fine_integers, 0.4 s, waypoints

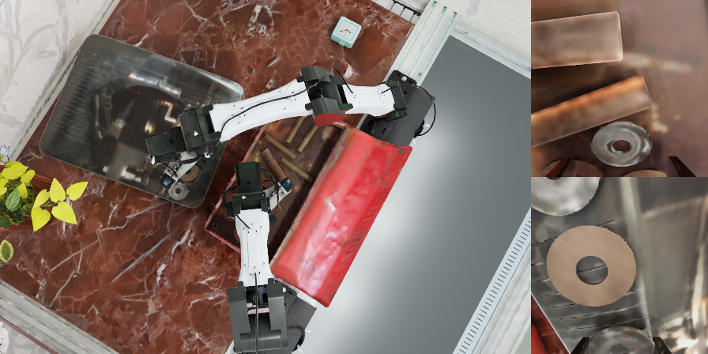R 349 37 113, 18 4 -98, 98 -11 18, 42. L 156 96 25, 0 2 -100, -94 34 1, 62. Camera 102 123 1292, 6 -10 -99, -86 -51 0
34904,3667,11318,22548,20355,2484,4222,15611,9571,2527,-17993,25666,235,6182

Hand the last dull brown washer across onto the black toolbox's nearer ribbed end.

34821,3558,11298,22540,20353,2398,3112,15526,9220,2523,-18064,25692,122,6236
